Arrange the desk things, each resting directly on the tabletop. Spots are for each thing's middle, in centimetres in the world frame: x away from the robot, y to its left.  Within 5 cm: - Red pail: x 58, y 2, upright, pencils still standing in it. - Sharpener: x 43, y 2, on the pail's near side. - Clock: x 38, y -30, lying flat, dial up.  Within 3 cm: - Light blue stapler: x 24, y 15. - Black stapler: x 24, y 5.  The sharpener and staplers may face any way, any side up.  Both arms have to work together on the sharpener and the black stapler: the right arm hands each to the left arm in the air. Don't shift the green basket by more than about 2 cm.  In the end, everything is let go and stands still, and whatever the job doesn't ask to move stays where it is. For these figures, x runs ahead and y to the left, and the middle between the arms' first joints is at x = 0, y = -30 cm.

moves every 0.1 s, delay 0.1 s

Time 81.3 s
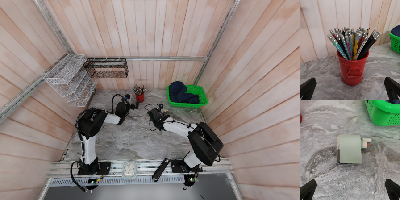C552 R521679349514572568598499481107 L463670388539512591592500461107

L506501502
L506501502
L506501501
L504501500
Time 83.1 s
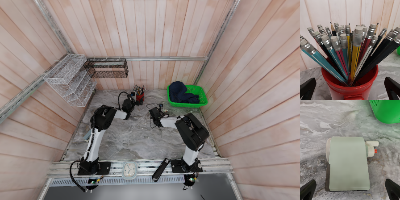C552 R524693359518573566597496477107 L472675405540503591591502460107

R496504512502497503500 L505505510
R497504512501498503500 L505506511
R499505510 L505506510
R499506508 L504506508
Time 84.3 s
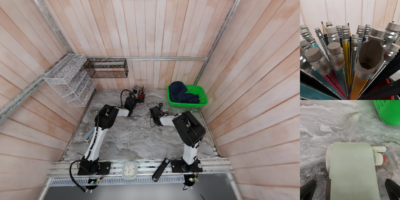C552 R524695363517572567597498477107 L475677412540502591591502460107

R500503503 L500503500
R500503503 L500503500
R500503503 L500503500
R500503503 L500503500
R499503501 L500502500
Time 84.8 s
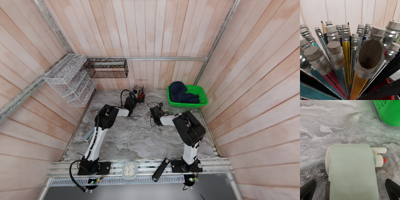C552 R524695363516572567598499478107 L475677412540503591591502460107

R499502500
hold
hold
hold
R501501499500500499460 L500500500500500500460
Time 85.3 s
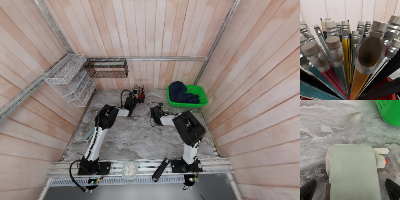C552 R523695364515572567598500479107 L475677412540503591591502460107

R502501499500500499460 L500500500500500500460
R502501499500500499460 L500500500500500500460
R502501499500500499460 L500500500500500500460
R502502498500500500460 L500500500500500500460
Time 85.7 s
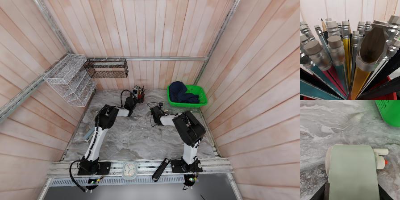C552 R523695364515572568598500479059 L475677412540503591591501460089

R502502498500500500460
R502502498500500500460 L499493498
R502502498500501500460 L498487495501500499490
R501495496 L494474490503500499490
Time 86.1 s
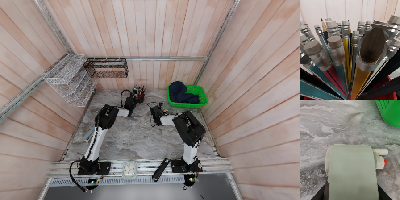C552 R523695364515572568598500479057 L475677412540503591591501460089

R500488494 L489461485505499498490
R500487494 L489459485505499498490
R497473491500500500490 L480453488507497497490
R494459490501499501490 L471447490509496496490
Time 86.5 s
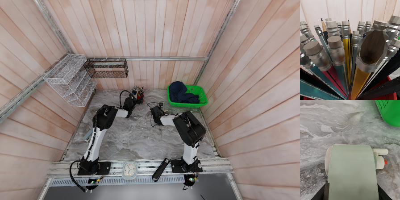C552 R524695363515573567598499479057 L474677408540506591591501460089

R491456493503499502490 L470445491510495496490
R485455497506496504490 L461445495511493495490
R483462499506494505490 L453445498513491495490
R482467497506492504490 L448445497514491495490
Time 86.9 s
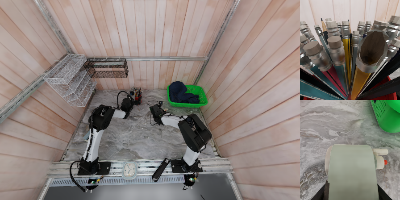C552 R522686361512572568598500482057 L467677405538510592592501462089

R478469500507489505490 L446445497514490495490
R475469502509486507490 L446446497515490495490
R473470504510484508490 L447446496515490496490
R479475503509488507490 L461446497516492496490
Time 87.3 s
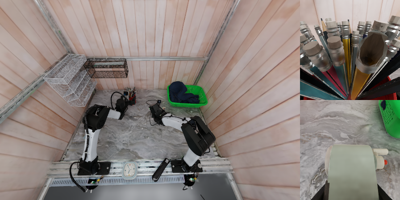C552 R517681361503571571600504492057 L452677404530511595595501470089

R477474504510487508490 L460446496516492496490
R475473505511486509490 L458446496516492497490
R472470505512484510490 L451446494515491497490
R476470506511488509490 L459446496515492497490
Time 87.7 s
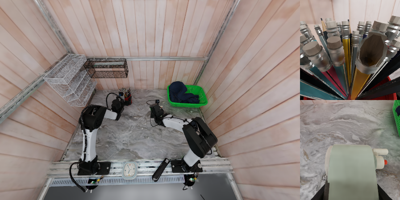C552 R512680361491568573600509505057 L441677403524510597597501476089

R476468506512487509490 L458447496516492497490
R475467506513486510490 L458448495516492498490
R472466506514484511490 L452448494516491498490
R477468505512488509490 L461448495516493498490
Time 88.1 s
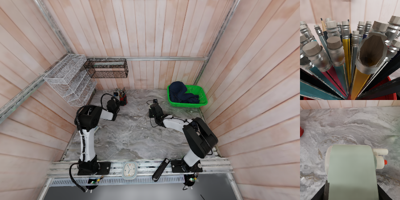C552 R505677362478564574597513518057 L429677403517511598599501483089

R476466506512487510490 L458448495516492498490
R475466506513486510490 L458449494516492499490
R472464506514484511490 L454449493516491499490
R478468506512488510490 L462449494516493500490
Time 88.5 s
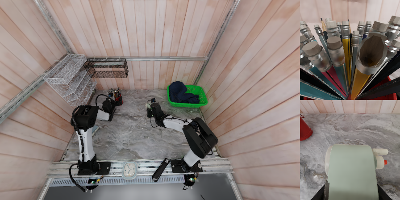C552 R499673363465558574593518531057 L417677402509510599600501490089

R474469505513485511490 L461455497515493500490
R469470506514481512490 L461461499514493500490
R473473505512484510490 L470461500514494500490
R469475504513481511490 L478474505512496500490
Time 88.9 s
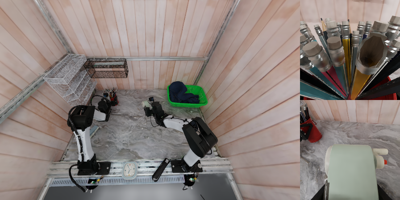C552 R493669364451549572587521544057 L406677402502510600600501498089

R464472504514479513490 L488488511510498501490
R457470506517475515490 L493495511509499501490
R453469506518474516490 L495503507506499501490
R451466504520473517490 L497502501503499500490
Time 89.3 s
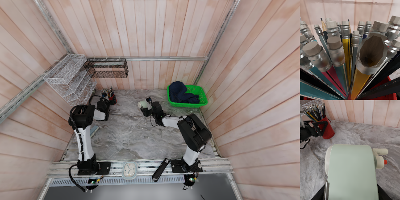C552 R485671365435542564576525560057 L402677405500505600600501500089

R450465502521472518490 L497501499
R452465501521473518490 L496501498
R457466500520474517490 L496501498
R466467498518479514490 L496501498
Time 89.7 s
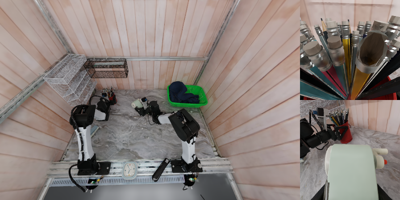C552 R473671366419529551559526577057 L402677405500503600600501500089

R472467496516481513490 L496501498
R476469496515484511490 L496502498
R479473496513486510490 L496501498
R482477496511488509490 L497501498
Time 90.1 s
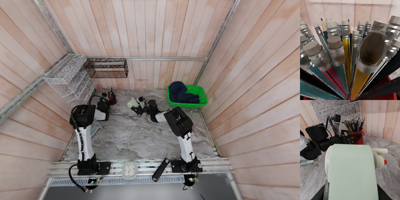C552 R464668367409516538540523588057 L402677405500503600600501500089

R484479495510489508490 L497502498
R487480496509491507490 L497502498
R487480496509492507490 L497501498
R487480496509492507490 L497501498
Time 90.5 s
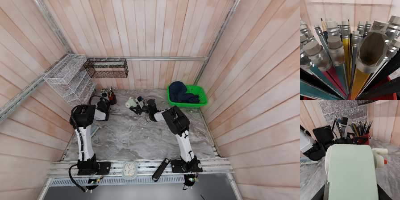C552 R460668367405511531532521592057 L402677405500503600600501500089

R487481497508492507490 L497501498
R491482497507494506490 L497501498
R494482496506495505490 L497501498
R495482496505496504490 L497501498
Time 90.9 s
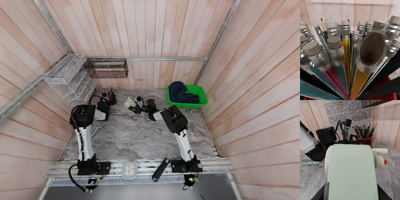C552 R458667367404507527528519594057 L402677405500503600600501500089

R495483497505497504490 L497501498
R496483497505498504490 L497502498
R496484498505498504490 L498502499
R496484498505498504490 L498501499
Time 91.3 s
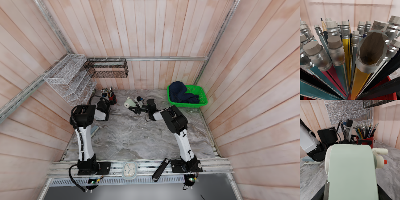C552 R458667367404507526527519594057 L402677405500503600600501500089

R496484498505498504490 L498501499
R497484498505498504490 L498502499
R497484498505498504490 L498502499
R497486499504498503490 L498502499
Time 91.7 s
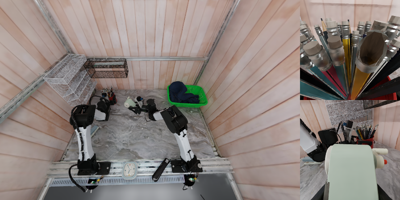C552 R458666367404506526527518595057 L402677405500503600600501500089

R497487499503498503490 L498502499
R497488499503499503490 L498502499
R498490499503499502490 L498501499
R498490499503499502490 L498501499
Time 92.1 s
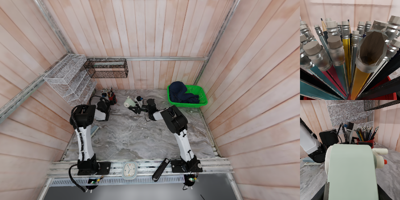C552 R458665367403505525526517595057 L402677405500502600600501500089

R498490499502499502490 L498502499
R498490499502499502490 L498502499
R498490499502499502490 L498502499
R498490499502499502490 L498502499
R498490499502499502490 L498502499
R498491499502499502490 L499501499
R498491499502499502490 L499502499
R499493499 L499502499
R499494499 L499502499
R499495499
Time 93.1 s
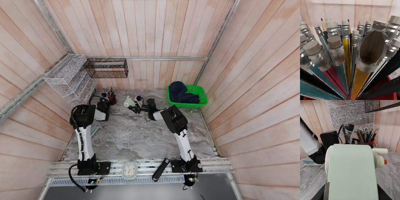C552 R458664367403504525525516595057 L402677405500502600600501500089

R499495499
R499495499
R499495499
R499496499
R499496499
R499497499
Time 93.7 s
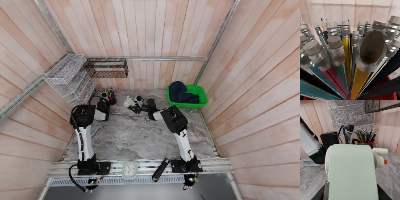C552 R458664367403503525525516596057 L402677405500502600600501500089

R499497499
R499497499
R499497499
R499497499
R499498499
R499497499
R499498499
R499498499
R499498499
R499498499 L500501500499500500519
R499498499 L500501500499500500519
R499498499 L500501500499500500517
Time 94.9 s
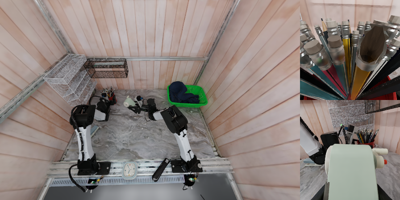C552 R458664367403503525525516596057 L402677405500502600600501500090

R500498499 L502494502
R500498500 L504487497503501500500
R500498500 L504484490
R500498500 L505477477500501500500
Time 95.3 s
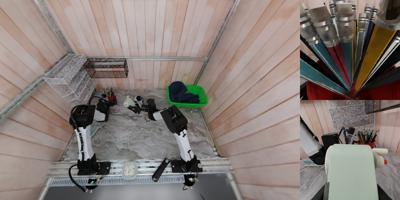C552 R457664366403503525525516596057 L401682403499508600600501501107

R500498500 L506463469501501500500
R500498500 L505451475505501500500
R501498500 L507444476504503498500
L510450472499504496500
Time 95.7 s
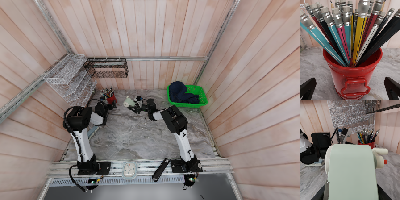C552 R457664366403503525525516596057 L401680392499515599600500501107

R501498500 L515452466493506493500
R501498500 L519449467491508490500
R501498500 L524451469487511486500
L527459468483512484500
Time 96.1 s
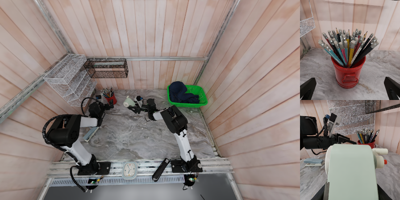C552 R457664366403503525525516596057 L404665382503521598600495498107

L528467467479513483500
L529468467477513483500
L529463467478513482500
L530460465478513482500
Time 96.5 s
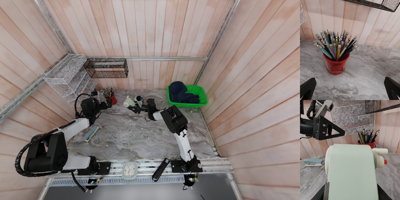C552 R457664366403503525525516596057 L409653372516537591597480491107

L532462463478513482500
L533464462478513482500
L536471465478513481500
L539476468479513481500
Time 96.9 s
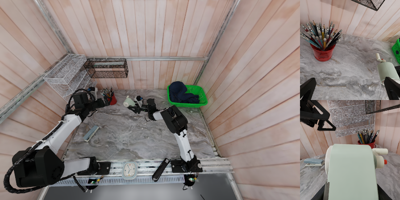C552 R457663366403503524525516596057 L416642364531552579592462488107

L544484474480513481500
L548493481480513481500
L552504490481513482500
L552508496484512484500
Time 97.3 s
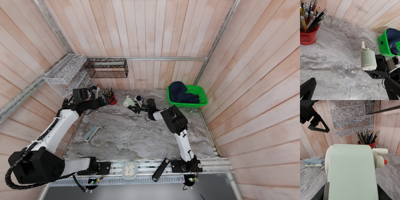C552 R457663366403502524525515596057 L425641358547562563584446491107

L540501499491509487500
L538498505495507489500
L539496511498506490500
L535493513500505491500
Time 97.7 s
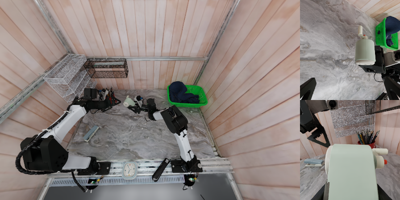C552 R457663366403502524525515596057 L436650357557567548577436497107

L536495518503505492500
L533493521506503493500
L532491522507503494500
L530491522508503495500
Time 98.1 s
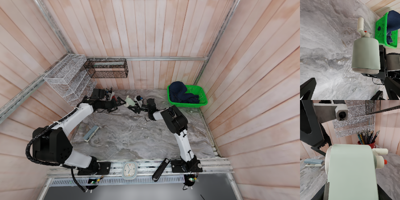C552 R457663366403502524525515596057 L444656360561567542574433499107

L524490521508502496500
L522488521509501497500
L520486519509501497500
L518485518509501498500
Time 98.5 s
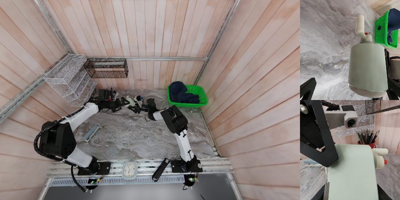C552 R457663366403502524525516596057 L450661363562566541573432499107

L516484516508501498500
L515484515508501498500
L516483515508501497500
L516482516509502497500
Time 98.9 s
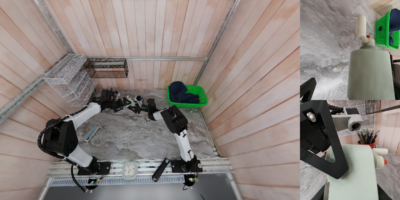C552 R457663366403503524525516596057 L452663364562567542573432499107

L515482515508502497500
L513481513508502498500
L512478512508502498500
L512477511508502497500
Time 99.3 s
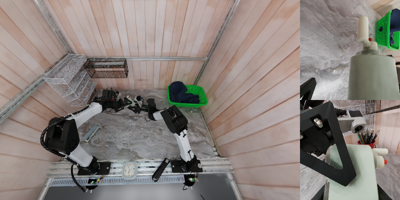C552 R457663366403503524525516596057 L453664366562566542573432499107

L511477510508502497500
L511479510508502497500
L511479509508502497500
L511479509507502498500
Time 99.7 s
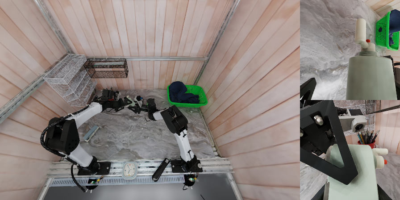C552 R457663366403503524525516596057 L453664366562566542573432499107

L511480508507502498500
L511480508507502498500
L511480508507502498500
L511480508507502497500
L511480508507502497500
L511480508507502497500
L511480508507502498500
L511480507507502498500
L509481507506502498500
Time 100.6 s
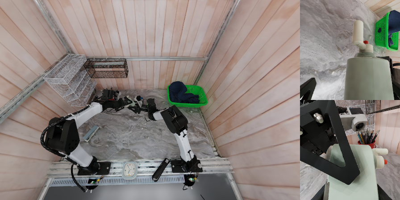C552 R457663366403503524525516596057 L454663366562565543573432498107

L507483507506501498500
L506483507506501498500
L506484507505501498500
L506484506505501498500
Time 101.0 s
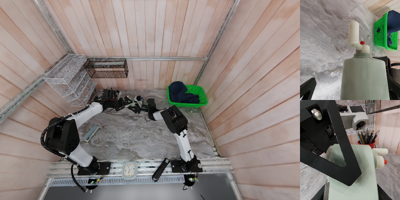C552 R457663366403503524525516596057 L454663367563565543573432497107

L506484506505501498500
L506484506505501498500
L506484506505502498500
L506484506505502498500
L506486505505502498500
L505489503504502499500
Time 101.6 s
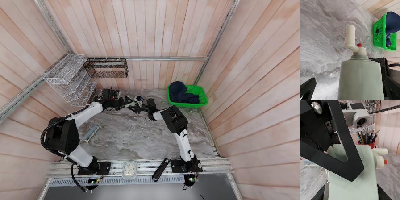C552 R457663366403503524525516596057 L454661367563564544573431496107

L505490503504502499500
L505490502503502499500
L505490502503501499500
L505490503503502499500
L505490502503502499500
L505490502503502499500
L505491502503502499500
L505491502503501499500
L505491502503501499500
L505491502503502499500
L505491502503502499500
L505491502503501499500
L505491502503501499500
L505491502503501499500
L504491502503501499500
L504491502503501499500
L504491502503501499500
L503492502503501499500
L503492502503501499500
L503492502503501499460
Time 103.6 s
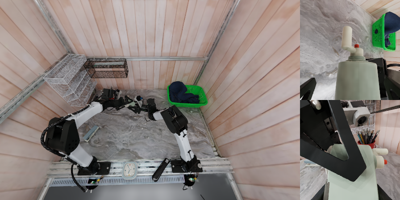C552 R457663366403503524525516596057 L455661368563563545572431495107

L502492502502501499460
L502493501502501499460
L502493501502501499460
L500496501501500500460
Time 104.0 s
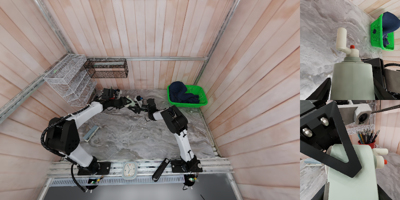C552 R457663366403503524524516596057 L456660368565562545571430494056

L498497501501499501460
L497497501501499501460
L497497501501499501460
R499500501500500500538 L497497501
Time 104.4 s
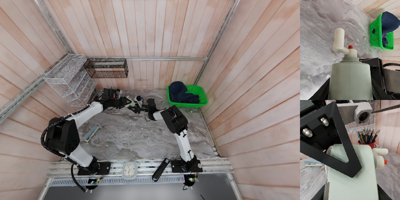C552 R457663366403503524524516596057 L457659368565562544571430493054

R499500501500500500538 L497497501
R507500499500500500532 L491496500501500504490
R515502497 L485494499502500506490
R524503487500499497500 L473492498504501512490
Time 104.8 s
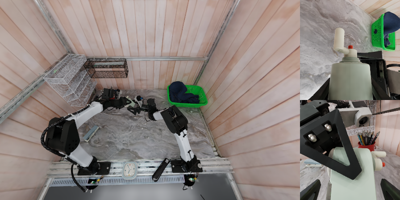C552 R458662366403501524524514596094 L456660368563564544573432495054

R531504480500498494500 L461489498507502517490
R526504482501497494500 L463487498507502516490
R518505474502495491500 L461490497508502516490
R512512466502493486500 L461496496508503517490
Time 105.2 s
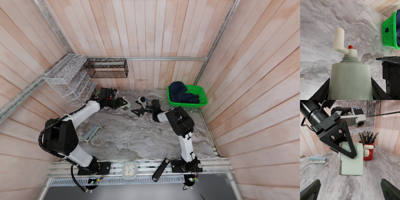C552 R466659361403502524524511596094 L446662367553571545582443494054

R511519460501492483500 L459501496507503517490
R510519459501491482500 L456508496506503518490
R509522458500491481500 L457515494505503518490
R508527454499490479500 L457520493505503519490
